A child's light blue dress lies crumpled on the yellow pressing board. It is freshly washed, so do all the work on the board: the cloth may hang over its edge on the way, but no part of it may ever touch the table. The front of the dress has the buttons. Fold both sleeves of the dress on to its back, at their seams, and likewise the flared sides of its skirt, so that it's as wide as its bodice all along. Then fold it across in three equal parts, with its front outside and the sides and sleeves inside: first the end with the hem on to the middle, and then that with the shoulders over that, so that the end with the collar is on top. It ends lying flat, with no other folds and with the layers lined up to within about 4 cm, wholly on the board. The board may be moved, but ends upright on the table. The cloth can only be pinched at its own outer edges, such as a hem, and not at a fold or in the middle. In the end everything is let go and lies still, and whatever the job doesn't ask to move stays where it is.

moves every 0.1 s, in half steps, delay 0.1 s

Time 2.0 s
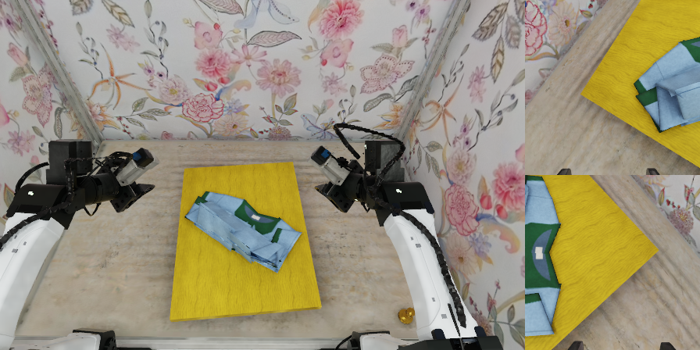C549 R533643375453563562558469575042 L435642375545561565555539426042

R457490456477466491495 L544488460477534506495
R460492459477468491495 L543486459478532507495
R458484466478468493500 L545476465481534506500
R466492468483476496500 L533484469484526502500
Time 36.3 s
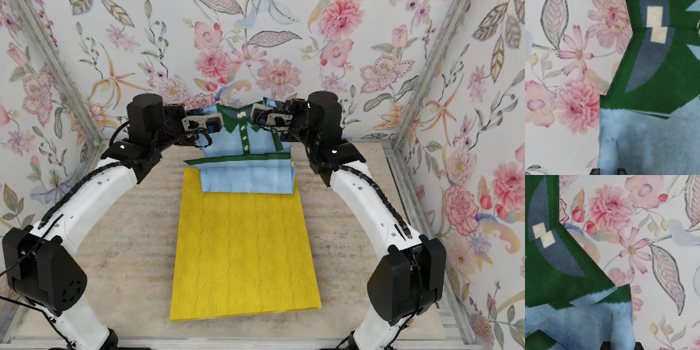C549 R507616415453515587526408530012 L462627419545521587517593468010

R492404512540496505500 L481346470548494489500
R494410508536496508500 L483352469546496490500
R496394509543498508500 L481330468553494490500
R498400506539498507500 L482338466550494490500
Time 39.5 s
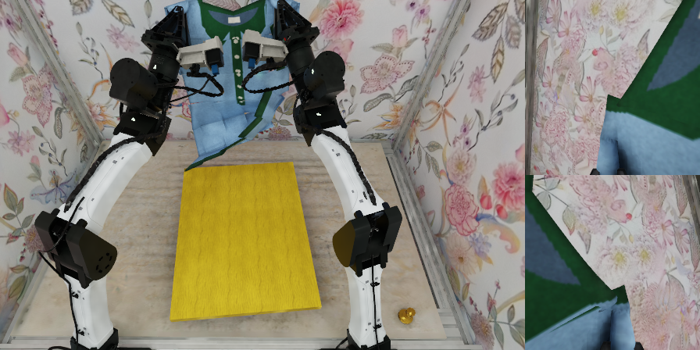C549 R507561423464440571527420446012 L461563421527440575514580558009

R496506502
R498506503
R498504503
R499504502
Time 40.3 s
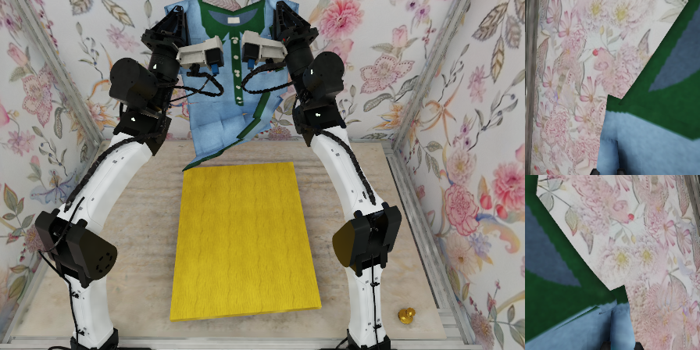C549 R506562424464440572527420446012 L461563421527440575514580558009

hold
hold
hold
hold
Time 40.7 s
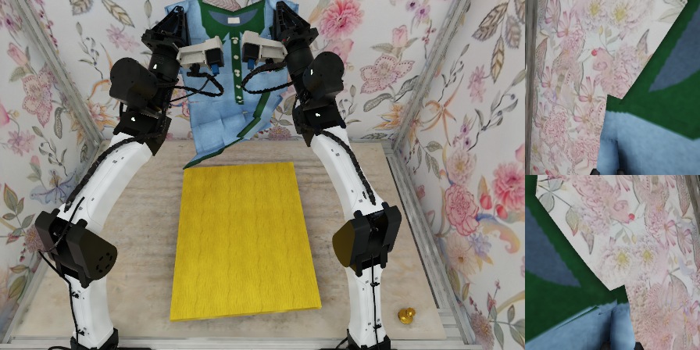C549 R506562424464440572527420447012 L461563422527441576514580558009

hold
hold
hold
hold
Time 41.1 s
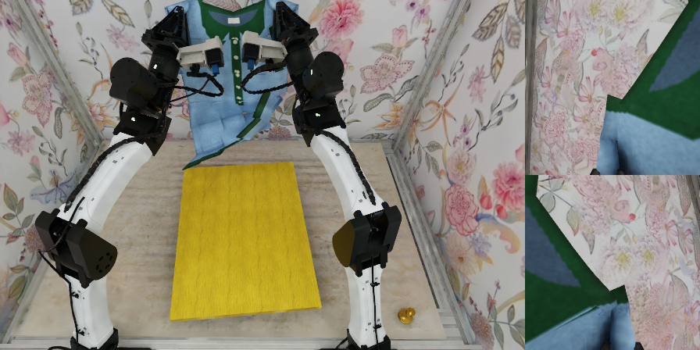C549 R506562424464441572527420447012 L461563422527441576514580558009

hold
hold
hold
hold
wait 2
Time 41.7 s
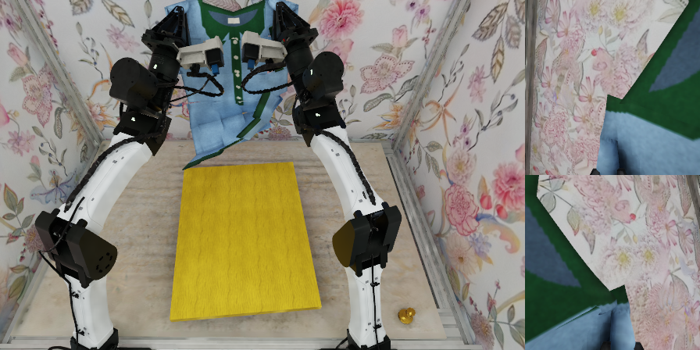C549 R506562424464441572527420447012 L461563422527441576514580558009

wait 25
R502504472489498498500 L501504470488502499500
R503506442481494496500 L502506441479504498500
R503500442484494499500 L499504441481504499500
R503482425487494501500 L492482415483504496500
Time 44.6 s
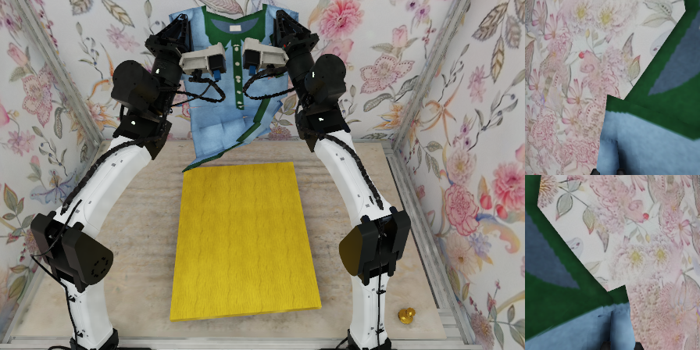C549 R506565420462448576525415454012 L463567420530447579514585552009

R501490423484492502500 L484478402483502493500
R496518456479494498500 L485494427482500495500
R495526458477494499500 L488500424478502497500
R495530453472494498500 L490510426475502498500
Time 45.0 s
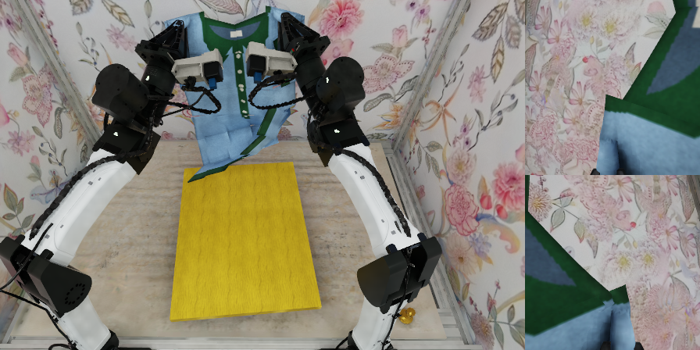C549 R508560406459450577528413458012 L463564407531451582517587546009

R494538467472496498500 L494524441474500499500
R498528453474496499500 L495522429474502499500
R502526443474498499500 L492520422474502499500
R501532452474498499500 L489524427476500500500
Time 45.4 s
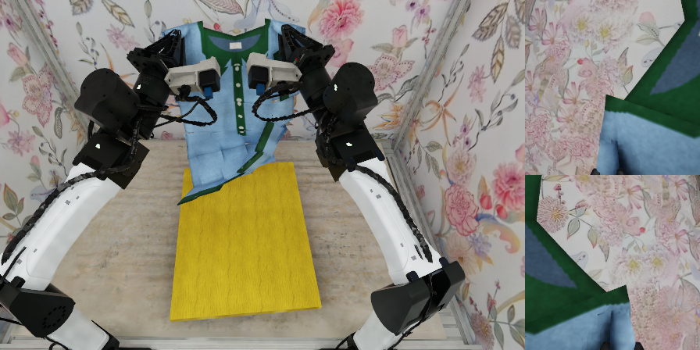C549 R507562395455459580528409469012 L464565396533460585519592535009

R503530446474498499500 L488522422477500499500
R504534445472498498500 L487524416475500498500
R500540450471498497500 L491530421474500499500
R499542444471498497500 L489530417474500499500
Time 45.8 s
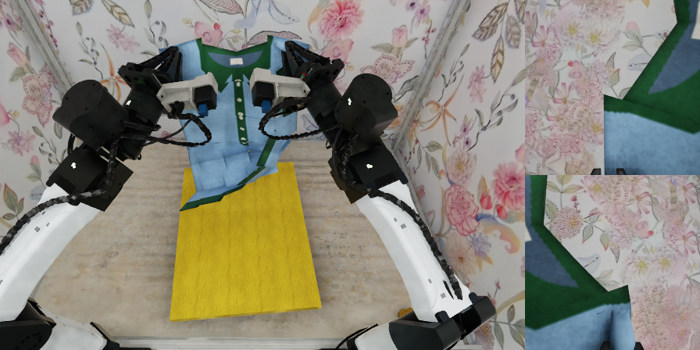C549 R508563382452467582528406479012 L465566383536469588521595525009

R501542442471500497500 L486532418473498501500
R499546451471500497500 L487536426474498502500
R500544450471500497500 L487538423474498502500
R500548450469500496500 L485536422474496502500
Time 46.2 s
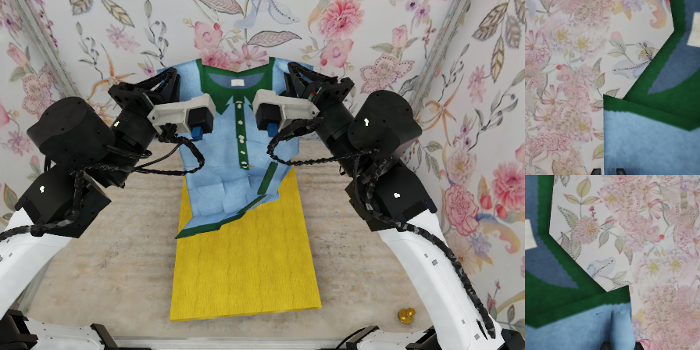C549 R509565368449476583529405490012 L466568369539478590522596514009

R498546460472502495500 L484532431477496501500
R500546457473502494500 L478528429478496500500
R501544452473502494500 L474524424479494498500
R502538465477502494500 L472516438485494497500
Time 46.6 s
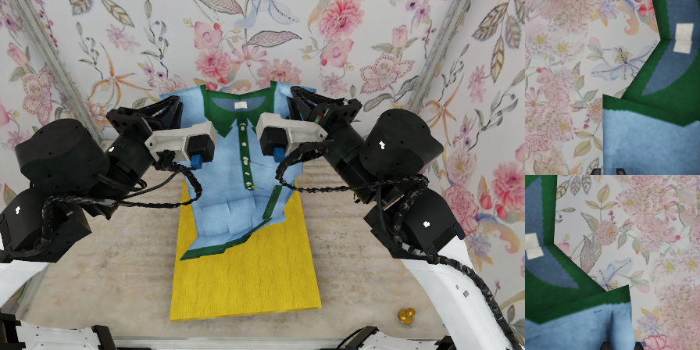C549 R509569357446486583527404501012 L468573357541489590521598502008

R506530463481504496500 L468512440485494497500
R506524466482506498500 L466510448488492497500
R501520462484504499500 L471510446488492497500
R506512480488506499500 L473508462491492496500
